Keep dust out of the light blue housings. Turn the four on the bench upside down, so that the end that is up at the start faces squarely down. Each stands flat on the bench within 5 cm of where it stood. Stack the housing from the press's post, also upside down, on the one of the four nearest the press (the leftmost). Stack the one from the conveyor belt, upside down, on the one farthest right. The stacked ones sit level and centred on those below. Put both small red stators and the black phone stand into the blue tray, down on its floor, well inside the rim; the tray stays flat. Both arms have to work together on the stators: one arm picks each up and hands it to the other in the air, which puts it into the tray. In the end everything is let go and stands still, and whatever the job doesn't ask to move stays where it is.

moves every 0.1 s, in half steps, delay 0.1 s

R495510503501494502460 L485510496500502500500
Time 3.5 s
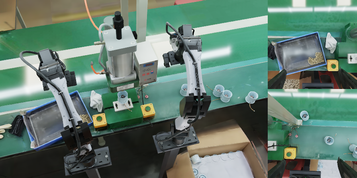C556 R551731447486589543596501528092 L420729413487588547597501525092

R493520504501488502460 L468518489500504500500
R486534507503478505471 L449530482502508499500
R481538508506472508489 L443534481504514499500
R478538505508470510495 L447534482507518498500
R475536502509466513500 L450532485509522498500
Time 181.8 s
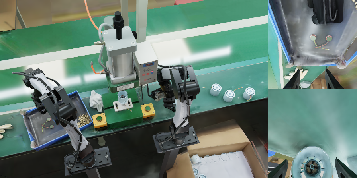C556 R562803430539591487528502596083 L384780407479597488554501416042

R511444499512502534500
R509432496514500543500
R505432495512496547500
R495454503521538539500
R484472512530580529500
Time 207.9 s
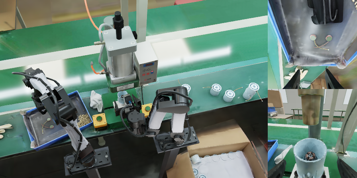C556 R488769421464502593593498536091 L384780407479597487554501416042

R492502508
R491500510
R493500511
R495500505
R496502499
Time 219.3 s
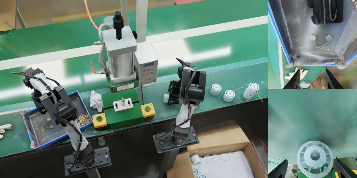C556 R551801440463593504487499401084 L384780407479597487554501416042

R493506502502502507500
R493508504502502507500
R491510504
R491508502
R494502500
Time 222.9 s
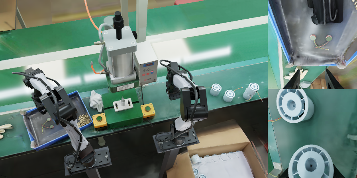C556 R557793440512595527526523406051 L384780407479597487554501416042

R542482499519476445490
R541480501519478443490
R537478500517478442490
R537476500517480442490
R535474501517480442490
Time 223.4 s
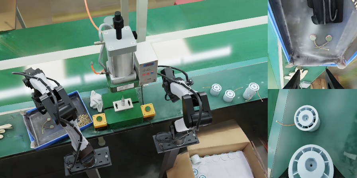C556 R561792441533584542548524416051 L384780407479597487554501416042

R533472500517480442490
R530470497515482442490
R528468497516482440490
R523466498518482441490
R522464495516484440490
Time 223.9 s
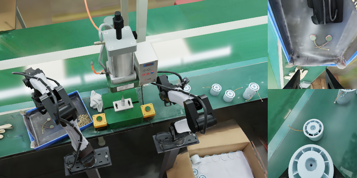C556 R563789442548566558566516427051 L384780407479597487554501416042

R521466491513486441490
R519466491515488444490
R524472496509494457490
R527478501504500470490
R528484505501502480490
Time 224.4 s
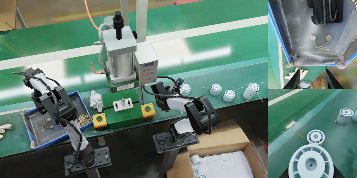C556 R564785443555546569577504436051 L384780407479597487554501416042

R528492505500502485490
R528498503497502487490
R521500499495502488490
R514500495494502490490
R510502494496502493490
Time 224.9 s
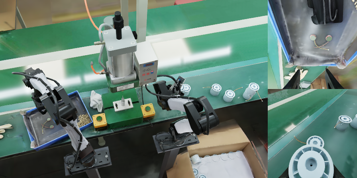C556 R566784445557542570577502436051 L384780407479597487554501416042

R509500496497502495490
R509500496497502495490
R509500496497502495490
R509500496
R507500496
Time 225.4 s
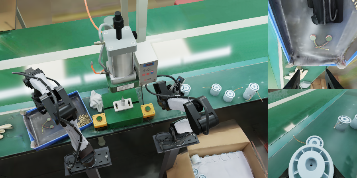C556 R567784445558542570577500436051 L384780407479597487554501416042

R505498497
R505498497
R504498499
R502498499
hold
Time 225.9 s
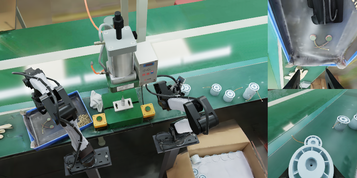C556 R567784444558543569577498436051 L384780407479597487554501416042

R500496500
hold
hold
hold
hold
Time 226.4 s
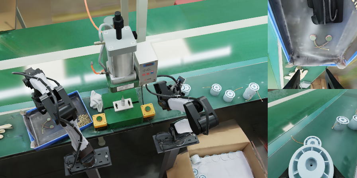C556 R568784444559542569577498436051 L384780407479597487554501416042

R509500513
R521500524
R530506535
R530520537490492497490
R524526535486490496490
R511526528485488496490
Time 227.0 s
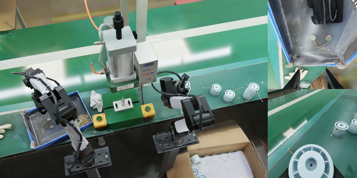C556 R574782450562538569573504432051 L384780407479597487554501416042

R506524524486486498490
R504518526491488502490
R502516525493490502490
R500516523493490502490
R498510522495490503490
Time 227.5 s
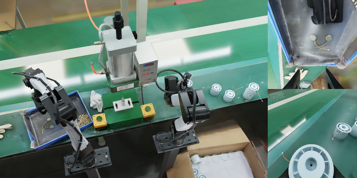C556 R578785453562540568574499433051 L384780407479597487554501416042

R498510522498492501490
R498510524498492501490
R498512522497492503490
R495508519497492503490
R491504518499492504490
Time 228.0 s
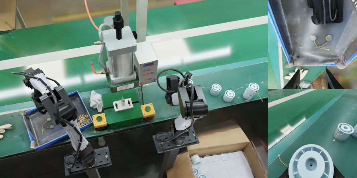C556 R580787454561541567575497433051 L384780407479597487554501416042

R492502516501492504490
R492500516501494502490
R492500514499494502490
R493502513499494502490
R492498514501494502490
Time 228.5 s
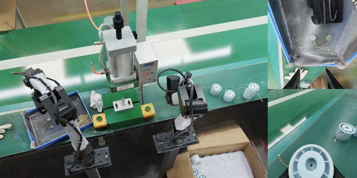C556 R580788455561542568575497434051 L384780407479597487554501416042

R495496511
R496496509
R498494508
R498494506
R499498502
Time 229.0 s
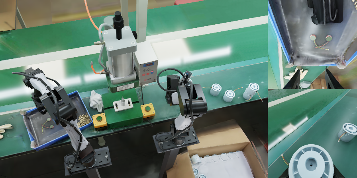C556 R579788456558542569577498436051 L384780407479597487554501416042

hold
hold
R501504498
R501508498
R501512496
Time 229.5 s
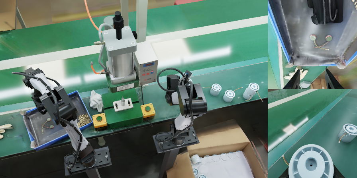C556 R579787457558541570577499436051 L384780407479597487554501416042

R502516494
R502514492
R503514490
R503512488
R503512488
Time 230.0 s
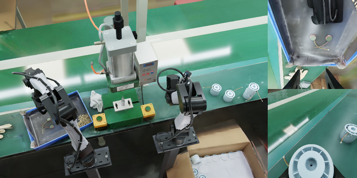C556 R578788458558541570577500436051 L384780407479597487554501416042

R503512488
R503512488
R503512488
R503510490
R502508492
R501504496
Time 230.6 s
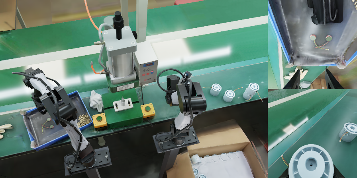C556 R579789457558541570577499436051 L384780407479597487554501416042

hold
hold
hold
R500500500500500500540
R500500500500500500540
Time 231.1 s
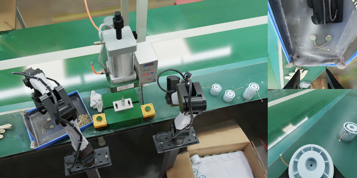C556 R579789457559542570577499436055 L384780407479597487554501416042

R500500500500500500532
hold
hold
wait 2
R492492492
R486482484
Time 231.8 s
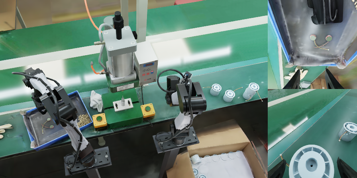C556 R579790456559542569577498436091 L384780407479597487554501416042

R473458470
R462436463510502503500
R462424465516506502500
R465420474520508503500
R474424489524510504500
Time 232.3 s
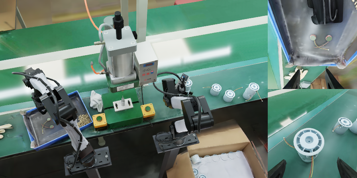C556 R573786447557548567579491440091 L384780407479597487554501416042

R483432495524510504500
R491448502520510503500
R494460507517508505500
R496466509515506504500
R496468509514504502500
